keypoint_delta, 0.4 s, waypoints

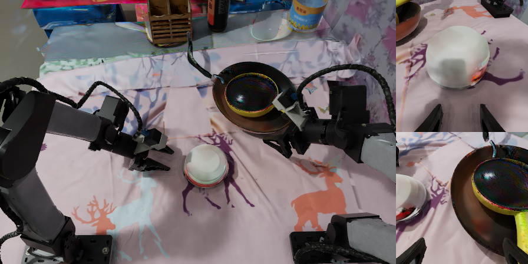R 201 618 355, -60 66 45, 61 2 79, 93. L -83 686 298, 88 45 -15, -16 -1 -99, 46. Camera 722, 0 87 49, 100 0 0

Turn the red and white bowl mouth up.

R443607453476432400376430453 L500500500501501504499500495
